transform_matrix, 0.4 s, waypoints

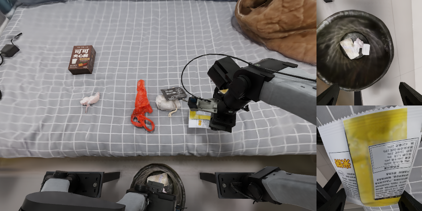R 219 -206 636, -3 -1 -100, 96 -28 -3, 76. L -81 20 425, -26 -15 -96, -95 23 22, 91. Camera 57 -3 1113, 41 1 -91, 0 -100 -1
right matrix: 0.278 0.960 -0.034 0.219 0.960 -0.279 -0.007 -0.206 -0.016 -0.031 -0.999 0.636; gripper: 0.076
left matrix: -0.185 -0.949 -0.257 -0.081 -0.962 0.228 -0.148 0.020 0.199 0.220 -0.955 0.425; gripper: 0.091

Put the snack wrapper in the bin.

right matrix: 0.007 1.000 -0.003 0.120 1.000 -0.007 -0.009 -0.166 -0.009 -0.003 -1.000 0.667; gripper: 0.070
left matrix: -0.050 -0.980 -0.192 -0.046 -0.981 0.084 -0.174 0.050 0.186 0.180 -0.966 0.560; gripper: 0.092
